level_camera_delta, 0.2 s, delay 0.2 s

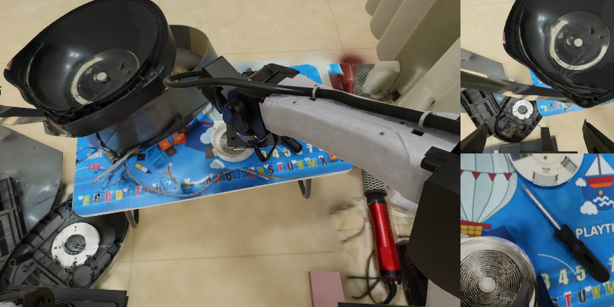R 48 514 292, 13 92 36, 99 -14 0, 6. L -343 256 215, 1 87 49, 100 2 -5, 92. Camera 563, -1 90 44, 100 1 0

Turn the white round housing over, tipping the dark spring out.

R537438533508465477495
